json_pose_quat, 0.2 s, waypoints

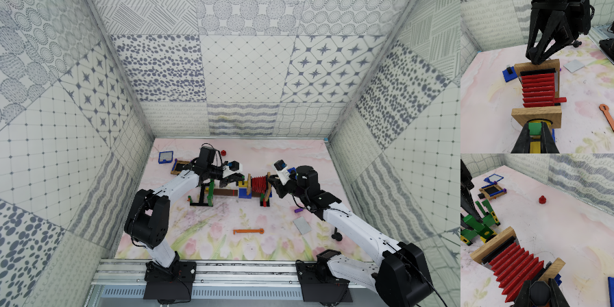R 328 -113 197, 64 58 -51, 67 -74 0, 17. L 333 21 197, 3 -93 -37, -99 3 -16, 11. Camera -95 65 906, 62 1 -78, 1 -100 0
{"right": {"position": [0.328, -0.113, 0.197], "rotation": [0.177, -0.810, -0.310, -0.465], "gripper": 0.017}, "left": {"position": [0.333, 0.021, 0.197], "rotation": [0.354, 0.541, -0.625, 0.437], "gripper": 0.011}}

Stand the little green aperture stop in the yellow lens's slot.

{"right": {"rotation": [0.178, -0.810, -0.312, -0.465], "gripper": 0.000}, "left": {"position": [0.334, 0.021, 0.192], "rotation": [0.353, 0.542, -0.624, 0.438], "gripper": 0.000}}
